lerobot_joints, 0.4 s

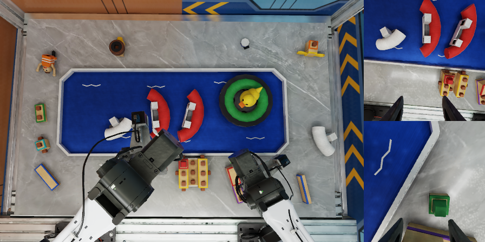R joints 27 81 46 -53 14 86, 219 -239 53, 16 -20 -97, -86 -52 -3, 57. L joints -45 106 113 -90 -10 -50, 278 74 227, 22 2 -98, 11 -99 0, 53. Camera 301 -10 860, 10 -1 -100, 1 -100 1
{"right_j1.pos": 27.4, "right_j2.pos": 81.1, "right_j3.pos": 46.5, "right_j4.pos": -53.3, "right_j5.pos": 14.4, "right_j6.pos": 86.0, "right_grip.pos": 61, "left_j1.pos": -44.6, "left_j2.pos": 105.5, "left_j3.pos": 113.5, "left_j4.pos": -90.1, "left_j5.pos": -9.5, "left_j6.pos": -49.6, "left_grip.pos": 57}

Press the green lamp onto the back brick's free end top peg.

{"right_j1.pos": 27.6, "right_j2.pos": 79.3, "right_j3.pos": 47.8, "right_j4.pos": -54.3, "right_j5.pos": 14.1, "right_j6.pos": 87.1, "right_grip.pos": 61, "left_j1.pos": -44.6, "left_j2.pos": 105.5, "left_j3.pos": 113.5, "left_j4.pos": -90.1, "left_j5.pos": -9.5, "left_j6.pos": -49.6, "left_grip.pos": 57}
